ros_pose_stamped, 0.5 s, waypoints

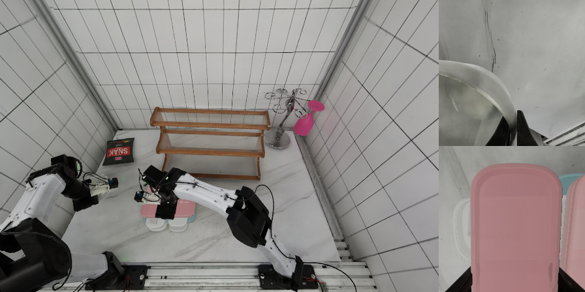R 219 153 86, 0 32 -95, 100 -1 0, 72. L 238 434 109, 12 7 -99, -86 -49 -14, 9. Camera -56 -59 791, 65 0 -76, -1 -100 0
right_pose: {position: {x: 0.2192, y: 0.1531, z: 0.0861}, orientation: {x: -0.701, y: -0.694, z: -0.117, w: 0.116}}
right_gripper: {position: 0.0721}
left_pose: {position: {x: 0.2382, y: 0.4344, z: 0.1087}, orientation: {x: -0.862, y: 0.501, z: -0.033, w: 0.062}}
left_gripper: {position: 0.0085}

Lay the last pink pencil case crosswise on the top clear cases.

right_pose: {position: {x: 0.2194, y: 0.1546, z: 0.0910}, orientation: {x: -0.703, y: -0.692, z: -0.116, w: 0.116}}
right_gripper: {position: 0.0843}
left_pose: {position: {x: 0.2376, y: 0.4340, z: 0.1077}, orientation: {x: -0.861, y: 0.502, z: -0.037, w: 0.065}}
left_gripper: {position: 0.0000}
